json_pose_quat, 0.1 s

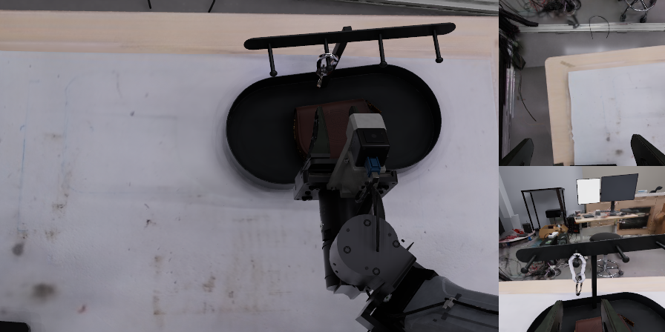R 277 -130 171, 99 11 -4, 11 -99 -6, 37. L 274 350 322, 49 -1 -87, 0 -100 1, 92. Camera -6 -8 863, 30 -4 -95, 7 -100 6
{"right": {"position": [0.277, -0.130, 0.171], "rotation": [0.060, -0.721, -0.018, -0.690], "gripper": 0.037}, "left": {"position": [0.274, 0.350, 0.322], "rotation": [0.004, 0.968, 0.001, 0.251], "gripper": 0.092}}

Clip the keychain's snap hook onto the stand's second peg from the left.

{"right": {"position": [0.267, -0.131, 0.162], "rotation": [0.062, -0.727, -0.040, -0.683], "gripper": 0.038}, "left": {"rotation": [0.004, 0.968, 0.001, 0.252]}}
